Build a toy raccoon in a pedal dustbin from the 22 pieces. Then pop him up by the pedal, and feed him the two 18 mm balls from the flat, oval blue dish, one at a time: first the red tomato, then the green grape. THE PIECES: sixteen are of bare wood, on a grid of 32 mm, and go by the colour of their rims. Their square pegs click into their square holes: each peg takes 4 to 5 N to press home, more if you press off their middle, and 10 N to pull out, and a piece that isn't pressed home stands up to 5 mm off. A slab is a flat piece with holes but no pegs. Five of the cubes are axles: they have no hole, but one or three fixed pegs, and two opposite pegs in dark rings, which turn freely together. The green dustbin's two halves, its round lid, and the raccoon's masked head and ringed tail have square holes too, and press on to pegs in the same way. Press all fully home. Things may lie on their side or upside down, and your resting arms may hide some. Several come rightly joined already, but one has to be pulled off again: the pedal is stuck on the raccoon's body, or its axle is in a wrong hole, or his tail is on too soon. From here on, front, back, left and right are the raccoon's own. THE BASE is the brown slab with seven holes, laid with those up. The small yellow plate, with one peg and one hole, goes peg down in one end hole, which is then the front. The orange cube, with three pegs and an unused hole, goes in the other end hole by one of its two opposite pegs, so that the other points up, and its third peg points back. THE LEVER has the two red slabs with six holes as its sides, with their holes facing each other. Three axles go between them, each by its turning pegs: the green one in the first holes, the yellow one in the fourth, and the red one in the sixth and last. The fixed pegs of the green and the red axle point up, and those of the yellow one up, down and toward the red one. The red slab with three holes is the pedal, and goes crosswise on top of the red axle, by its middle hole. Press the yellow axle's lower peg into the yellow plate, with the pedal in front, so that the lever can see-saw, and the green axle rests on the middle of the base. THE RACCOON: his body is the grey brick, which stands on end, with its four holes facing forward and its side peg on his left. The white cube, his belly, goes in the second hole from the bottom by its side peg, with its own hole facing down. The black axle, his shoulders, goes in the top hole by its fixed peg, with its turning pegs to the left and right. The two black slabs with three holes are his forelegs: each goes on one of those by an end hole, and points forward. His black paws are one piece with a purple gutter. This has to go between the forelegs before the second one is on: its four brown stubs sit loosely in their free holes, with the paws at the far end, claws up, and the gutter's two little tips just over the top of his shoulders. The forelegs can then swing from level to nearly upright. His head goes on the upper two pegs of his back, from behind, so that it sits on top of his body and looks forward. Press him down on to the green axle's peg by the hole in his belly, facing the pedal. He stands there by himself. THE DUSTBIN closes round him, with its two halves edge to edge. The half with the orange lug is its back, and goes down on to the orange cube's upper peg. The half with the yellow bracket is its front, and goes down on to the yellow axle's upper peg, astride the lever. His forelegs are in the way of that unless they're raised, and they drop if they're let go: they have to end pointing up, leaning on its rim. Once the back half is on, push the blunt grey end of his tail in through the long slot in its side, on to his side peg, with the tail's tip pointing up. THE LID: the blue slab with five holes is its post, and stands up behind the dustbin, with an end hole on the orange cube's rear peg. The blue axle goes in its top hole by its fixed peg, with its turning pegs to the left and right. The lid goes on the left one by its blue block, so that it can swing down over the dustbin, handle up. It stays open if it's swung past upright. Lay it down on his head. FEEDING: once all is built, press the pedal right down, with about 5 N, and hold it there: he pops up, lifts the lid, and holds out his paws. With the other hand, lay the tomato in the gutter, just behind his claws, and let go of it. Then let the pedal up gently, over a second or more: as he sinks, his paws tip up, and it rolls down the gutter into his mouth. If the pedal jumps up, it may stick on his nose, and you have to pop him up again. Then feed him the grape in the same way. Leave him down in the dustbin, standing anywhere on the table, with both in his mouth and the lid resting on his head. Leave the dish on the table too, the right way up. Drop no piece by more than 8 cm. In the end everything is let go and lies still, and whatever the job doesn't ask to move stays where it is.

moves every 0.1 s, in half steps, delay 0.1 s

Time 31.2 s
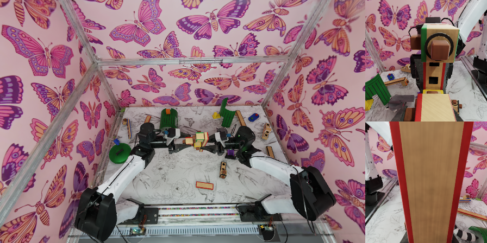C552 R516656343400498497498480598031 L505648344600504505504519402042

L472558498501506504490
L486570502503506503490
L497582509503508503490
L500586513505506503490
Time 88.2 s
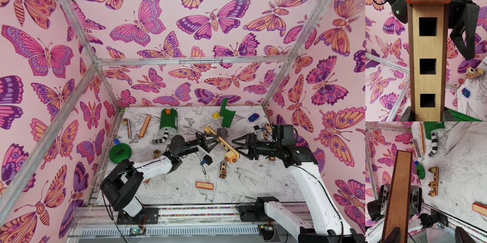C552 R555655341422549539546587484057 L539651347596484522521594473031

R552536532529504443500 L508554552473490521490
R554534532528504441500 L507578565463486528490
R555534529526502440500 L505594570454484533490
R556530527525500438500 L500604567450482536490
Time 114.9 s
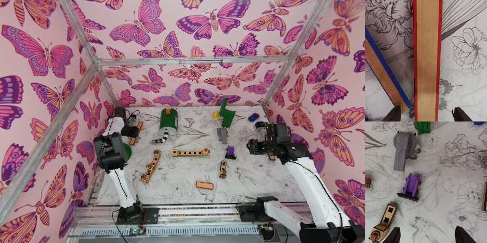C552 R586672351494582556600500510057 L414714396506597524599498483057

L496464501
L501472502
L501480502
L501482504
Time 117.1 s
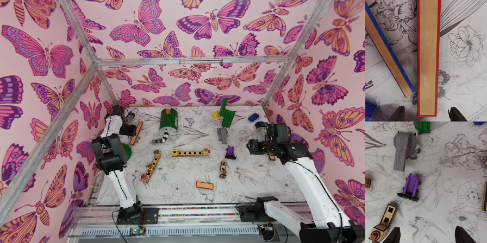C552 R586672351494582556600500510057 L414708394506597525598499483049

L494518481
L497520482
L498518486
L498516486502502501500
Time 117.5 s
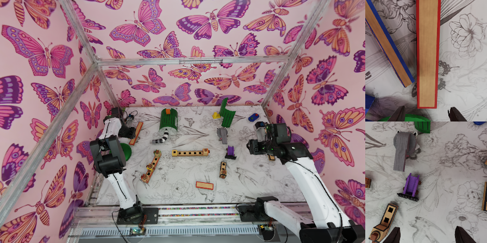C552 R586672351494582556600500510057 L413709390505597524599499483048

L498514486
L497516484
L495514491
L497512497
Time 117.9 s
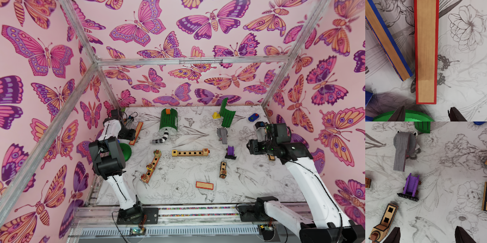C552 R586672351494582556600500510057 L413710388505597525598499482048

L498512499
L499514498
L501514498
L501514496
L501514496
L501514496
L501512496
L501512496
L501514496
L501514496
L501514496
L501514496
L501512496
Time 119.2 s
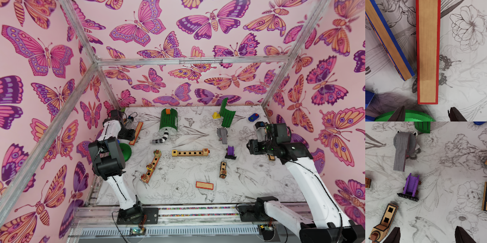C552 R586672351494582556600500510057 L413710388505596526598500482048

L501510498
L500506500
L500506500
L500506500
L500506500
L499506498
L499506498
L499506498
L499506498
L499506498
L500504500
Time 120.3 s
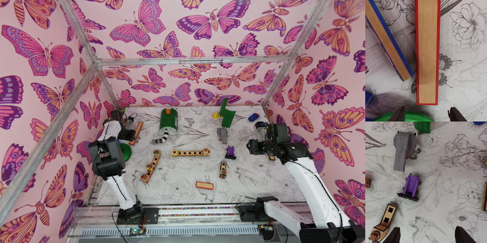C552 R586672351494582556600500510057 L413711387505596526598500482048

hold
hold
L504520505
L506534506
L507538508
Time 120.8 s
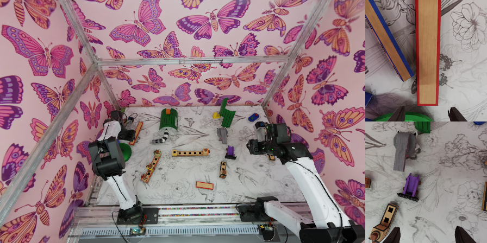C552 R586672351494582556600500510057 L413711387505596526598500482048

L507542510
L505542511
L507548508
L507550504493500498500
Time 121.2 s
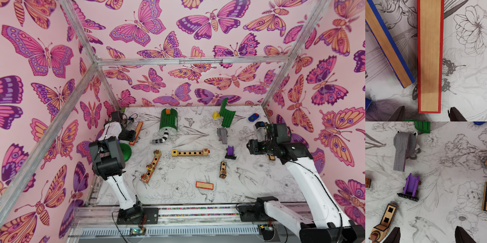C552 R586672351494582556600500510057 L412713389504596528598501482048

L507544504493500498500
L507542504493500498500
L509542503494500500500
L510544505493500498500
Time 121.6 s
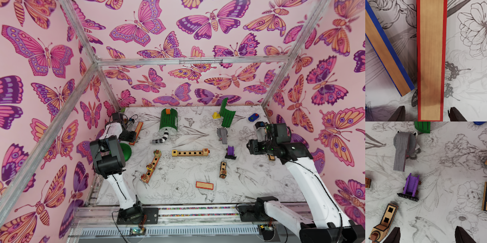C552 R586672351494582556600500510057 L412716389504596528598501482048

L511540501493500498500
L511536501493500498500
L510530499494500500500
L510528499494500500500
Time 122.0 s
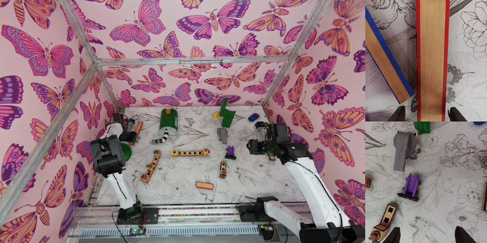C552 R586672351494582556600500510057 L412718390504596528598501482048

L512528498493500498500
L510528497493500498500
L510528497493500498500
L510528497493500498500
L510528497493500498500
L511528496493500498500
L510524497493500498500
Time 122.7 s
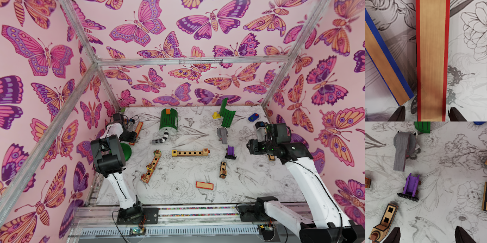C552 R586672351494582556600500510057 L412719390505596528598501482048

L508516498
L504508499
L504506499
L504506499
L504506499
L504506499
L504506499
L502506499
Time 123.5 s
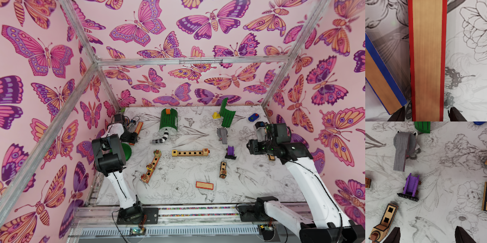C552 R586672351494582556600500510057 L413721390505596526598500481048

hold
hold
hold
hold
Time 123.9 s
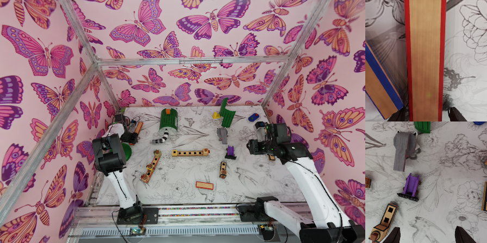C552 R586672351494582556600500510057 L414722390506597525598499482048

L498498501501500502460
L498498501501500502460
L498498501501500502471
L498498501501500502470
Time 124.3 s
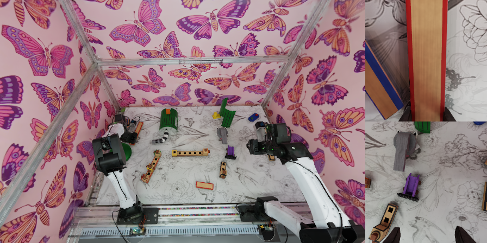C552 R586672351494582556600500510057 L414722390506597525598499482030

L498498501501500502470
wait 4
R478502517500490500500 L499478498
R454506535502480501500 L501458498
R432506550507472502500 L505442496
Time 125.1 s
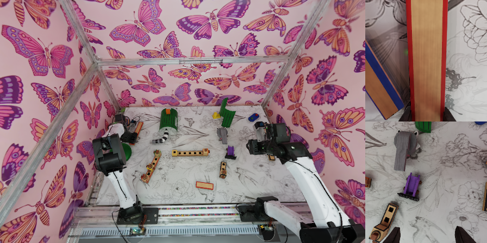C552 R585673351494583556599500510057 L414722390505597525598500482030

R424498559512470505500 L506426494502498501490
R423492557515470508500 L507418496507498502490
R418490554515470508500 L508404493511496503490
R413490552516470510500 L511394488512496505490
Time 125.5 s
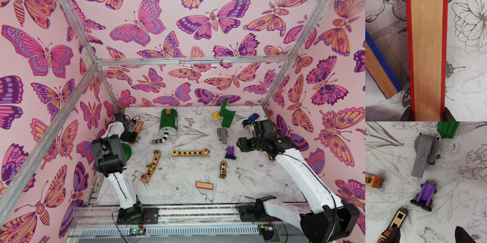C552 R575677357486583554597501525057 L414718388505597522598499482030

R409488551517468509500 L516392483512494505490
R408490547516470510500 L521390473514494506490
R407490543516470510500 L523394466516492505490
R403490540516470512500 L526398454516490505490
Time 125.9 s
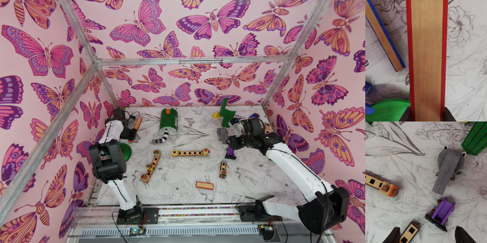C552 R562679363476581553592502539057 L417705386502596527599503484030

R430486530514478510500 L518432463509492503490
R430488525514478510500 L518442457509492501490
R423490523514476510500 L518446450509490503490
R405494523514470510500 L525436438511490503490
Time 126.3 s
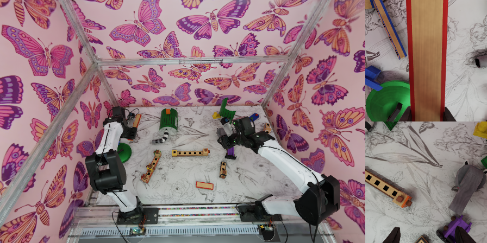C552 R550681366466578552585503552057 L421693380498594534599507487030

R426494518511478509500 L518438457511492503490
R427492516512478511500 L518438455516492504490
R422490511512476511500 L519450444513490502490
R405498510512472511500 L525450430513490502490
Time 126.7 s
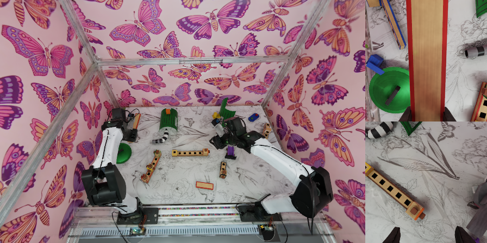C552 R539683367458576550579503562057 L424685372495592539599509491030

R425498508509478510500 L516452451513492502490
R426496506509478510500 L520468450511496501490
R423494502512478511500 L526490440504498499490
R405500498512472513500 L537502424499502498490
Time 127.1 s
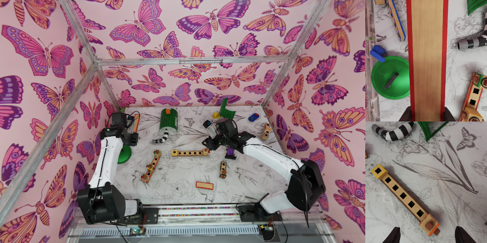C552 R528686367451574546571504570057 L428679363493590543599511493030

R399506491510470514500 L539508423497508497490
R400506489510470514500 L539516430494512495490
R402504486510472514500 L538530432490514495490
R400502482510470514500 L539536436488516495490
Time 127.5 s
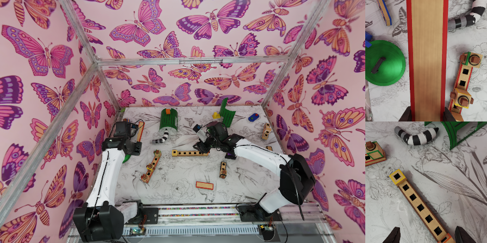C552 R516689364444572541562504579057 L434681353495591542599510489030

R401500478510470514500 L538534440488518493490
R403502475511470515500 L537532445489518493490
R405504470511472515500 L532532448491518492490
R407506468511472515500 L532532448491518492490
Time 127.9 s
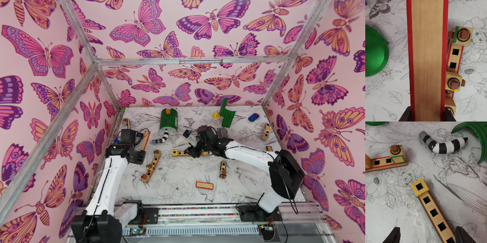C552 R502693359436569534550504587057 L439688343499594534598507482030

R413504468508474514500 L528528454492518494490
R416506465508474514500 L528528460494518494490
R415504461508472514500 L524532461496516495490
R429500467508476514500 L520528469498514494490
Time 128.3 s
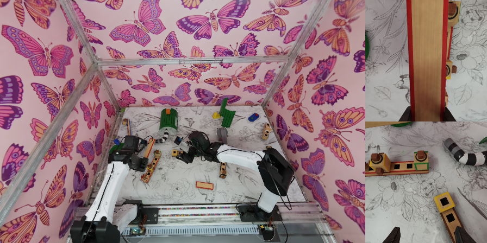C552 R489698352429566526536503593057 L443695335504596527596504474030

R430502463507476515500 L516526478503512495490
R435502464507478515500 L515524489506510494490
R446500473506482513500 L513518494508510493490
R449502472505482511500 L513512500509508495490
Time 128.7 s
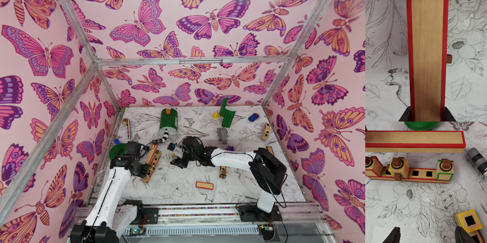C552 R480701345425563519526502597057 L445700329506597524595502470030

R453498475505484511500 L512506507511508495490
R455496476504486511500 L511508507511506495490
R459498475503486510500 L508504506509506495490
R464498479503488510500 L509496508507506496490
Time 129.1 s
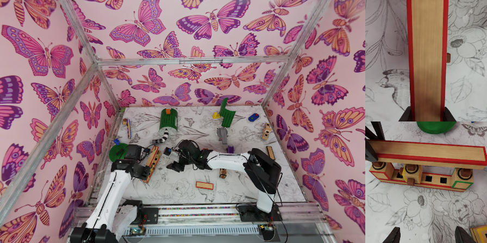C552 R475703341423561515520501598057 L445703329507596526595502469030

R468496485503490510500 L507492508507504496490
R471496488503490510500 L507492508507504496490
R476494491502492508500 L507492508507504496490
R478496490502492508500 L507492508507504496490
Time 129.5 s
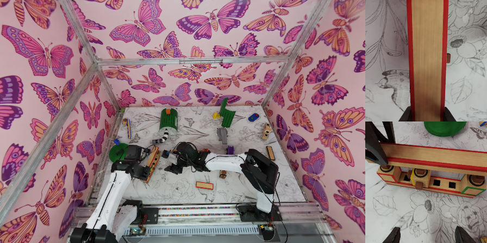C552 R473704338421560512516501599057 L445703329507596526595502469030

R476496489502492506500 L506492506507504496490
R474498485502490506500 L506494506505504496490
R478498488502492506500 L506494505505504496490
R483496491502494506500 L506496505
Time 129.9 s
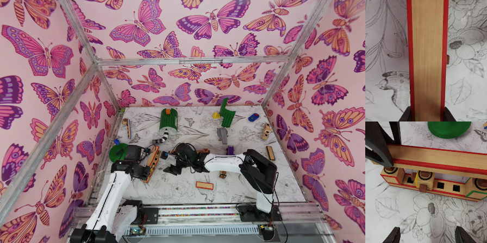C552 R471704337420560511514500599057 L446703329508596527595501468030

R486494496500494506500 L506496505
R487496498500496506500 L503496503
R489498497499496504500 L503496503
R489498499501496504500 L503496503
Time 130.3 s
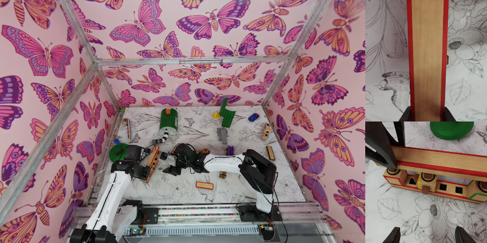C552 R470704336420559511513500599057 L446703329508596527595501468030

R489498499 L505496503
R489498497 L503496503
R489498497 L503496503
R489498499 L503496503
R489498499 L505496503
R489498499 L505496503
R489498497 L503496503
R489498499 L503498503
R491498499 L503498503
R491496499 L503498503
R491496499
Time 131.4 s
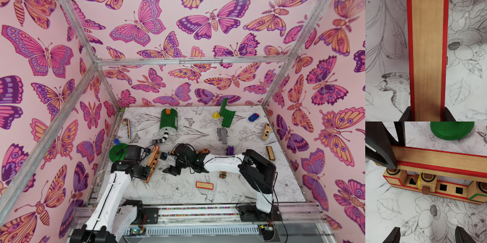C552 R470704336420559510513500599057 L446703329509596528595501467030

R491496499
R491496499
R491496499
R491496499
R491496499
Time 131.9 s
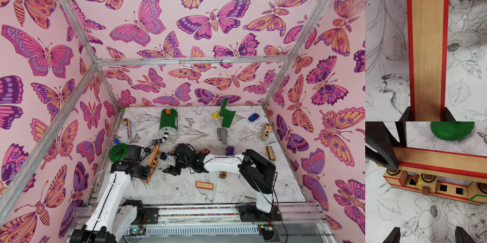C552 R470704336420559510513500599057 L446702330509595529594501467030

R494496500
R498498499
hold
hold
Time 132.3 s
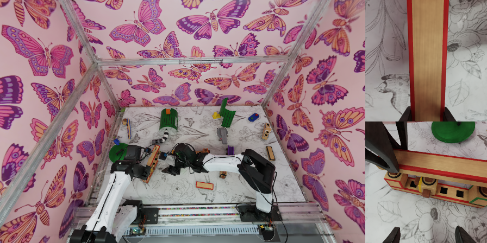C552 R469703336419558510512500599057 L446702330509595529594501467030

hold
L499504496501500502490
L498510492
L497510490501500504490
L496510495497500505490
L498510499495500504490
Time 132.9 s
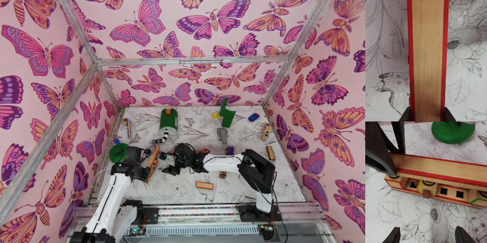C552 R469703336419557510512500599057 L447704328509595529594501466030

L496510501495498504490
L494506502
L494504502
L494502502
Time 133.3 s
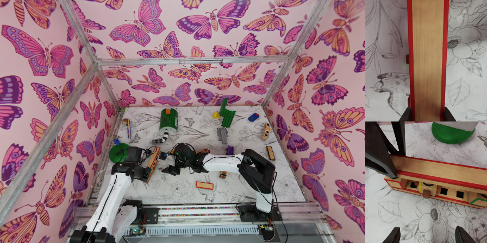C552 R469703336419557510512500599057 L447705328510596527594500466030

L494502502
L494502502
L494502502
L494502500
L494502500
L496502499
L496502499
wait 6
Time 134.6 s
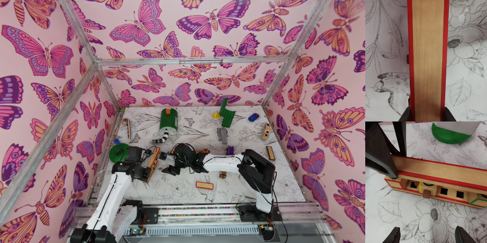C552 R469703336419557510512500599057 L446705328509596527594501466031

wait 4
L500498500
L498498501
L498502501
L498504501498498501490
L498506501496498499490
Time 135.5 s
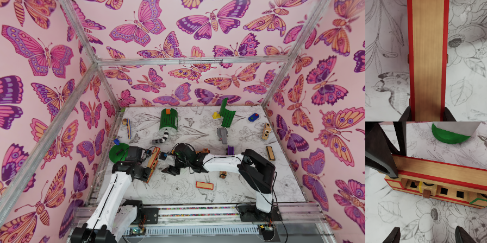C552 R469703336419558509512500599057 L446705328508596526594501466031

L498508501
L498508501496498499490
L498508501496500499490
L498510499494500500490
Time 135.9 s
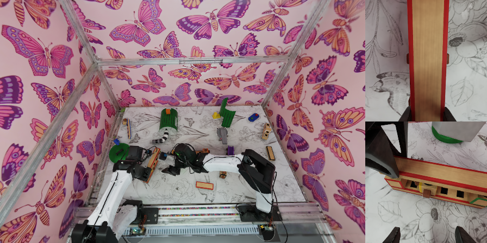C552 R469703336419558509512500599057 L446706328508597524594501466031

L497510497494500500490
L497506497
L498506494
L498504494
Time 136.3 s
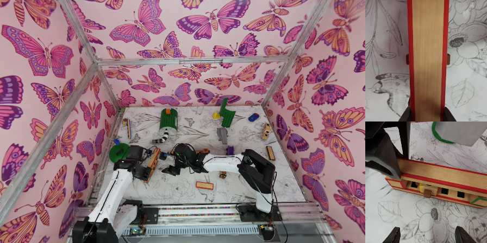C552 R469703336419558509512500599057 L446707329508597523594501466031

L498504494
L496504495
L496504495
L498504494
L498504494
L498504494
L496504495
L496504495
L498504494
L498504494
L496504495
L496504495
L498504494
L498504494
L496504495
L496504495
L498504494
L498504494
L498504494
L496504495
L496504495
L498504494
L496502495
L496502495
L498512488494500502490
L500522479490502501490
L498532467486502502490
L497538457480502504490
L494546445474500504490
L495556435468500504490
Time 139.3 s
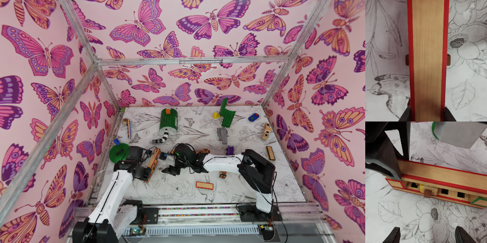C552 R469703336419558509512500599057 L446708329508597524594501466031

L493560423462502505490
L491560417458502507490
L492558419460502506490
L493554421460502506490
L493554421460502506490
L493554421460502506490
L495540443472502504490
L498524465484502503490
L499510484492500500490
L499502496498500501490
L499500496500500500490
L500496500
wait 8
R517484520494508495536
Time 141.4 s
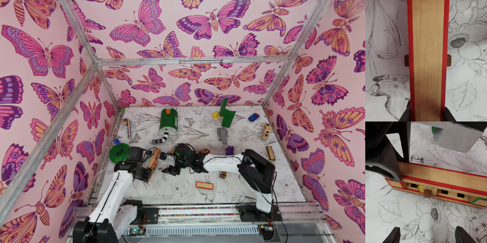C552 R469703336419558509512500599057 L446709329508597524594501467031

R533468540491514490536
R533466540493514490520
R551432558490524488500 L503472503502506499490
R567404568488530489500 L507448508504514501490
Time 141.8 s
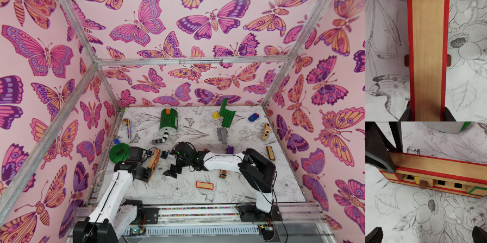C552 R472705338422562509514503599093 L446709329508597524594501467031

R579394566488532487500 L512440513506522500490
R583398558487532485500 L517442520509528501490
R586418543486530481500 L522448523511534501490
R565452522487522483500 L520462517508526500490
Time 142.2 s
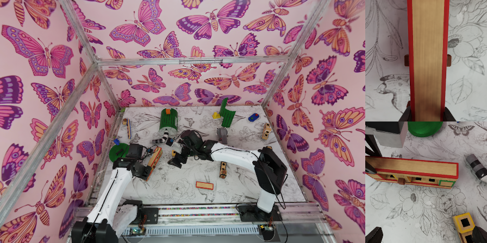C552 R481691348427567516528507596094 L447704330508597523591502460031

R572458516487522483500 L521466521511528496490
R578450516487522483500 L524468524513532496490
R590432521489526485500 L528466531516538497490
R570430523495522491500 L526468530515530495490
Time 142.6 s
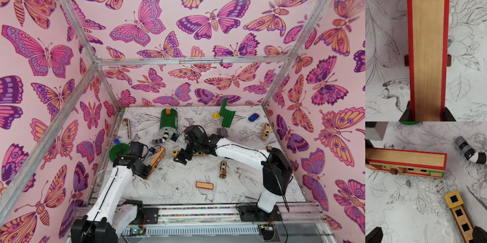C552 R490688350435574516536511592094 L448702331510597523586503449031

R573428513493522492500 L526468532517532495490
R577436506490522488500 L529468535520534496490
R592434506487524485500 L534466542522538495490
R575442506493520490500 L529466539521530494490
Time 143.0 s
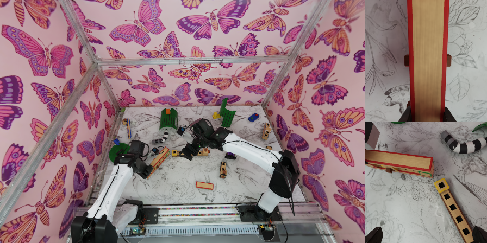C552 R499680352440578519545513589094 L450702332512597523578505438031

R579440497493520490500 L529466541521532494490
R584442489492522488500 L532466543524536495490
R591438489490522486500 L536466543524538495490
R599432489490526486500 L541466546525542494490
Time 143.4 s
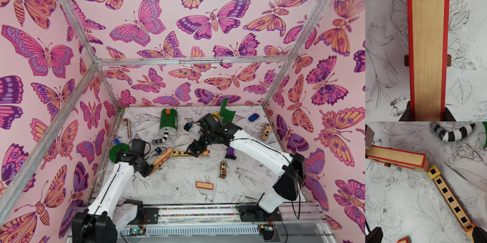C552 R507675352445581519551515585094 L452701334515596524570507429031

R602432484490526486500 L544464547527546494490
R587446478490522486500 L539464545527540494490
R589452471490520486500 L542464548529544493490
R593452468490522486500 L547462551532550494490
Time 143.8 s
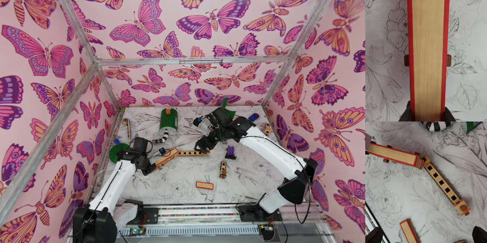C552 R519666351451585521560515578094 L456701337519595526555512417031

R594454467490522486500 L554462553534556494490
R592452466490522486500 L559460555536558493490
R582466467492520486500 L561458557538558493490
R576482467490520486500 L564458558539558492490
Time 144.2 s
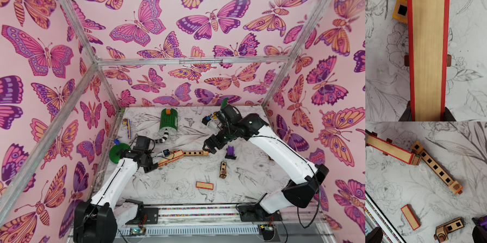C552 R530662347457588520567516572094 L461701341524593528534519408031

R561498473492516488500 L569456561543556491490
R546508480493514490500 L573454561547554490490
R535510485495512491500 L582450565551552489490
R528506489496510493500 L589450567552548486490
